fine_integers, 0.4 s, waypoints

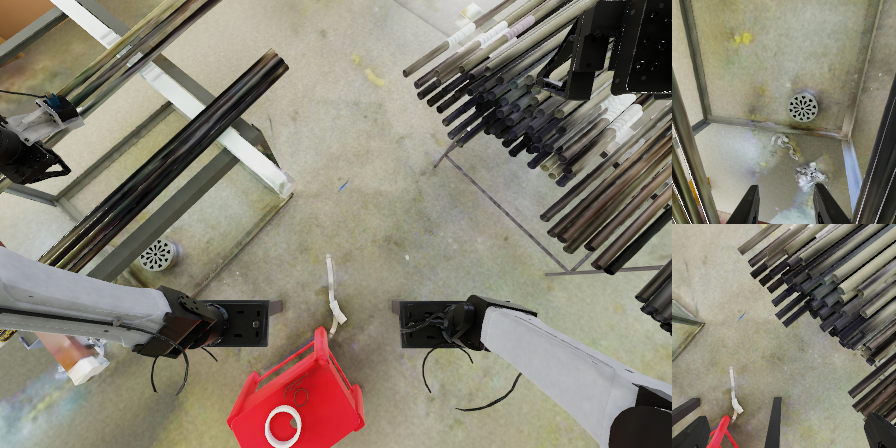R 276 -271 302, 46 1 -89, 0 -100 -1, 95. L 293 530 72, 16 17 -97, -63 -74 -24, 36. Camera 65 -10 539, 23 1 -97, 0 -100 -1
27620,-27077,30152,-30412,-8,-7489,9460,29265,52952,7207,-27411,10044,-1388,3560

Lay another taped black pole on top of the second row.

27624,-27051,30154,-30400,-18,-7489,9460,38837,60803,5635,-26388,9203,-1701,3600
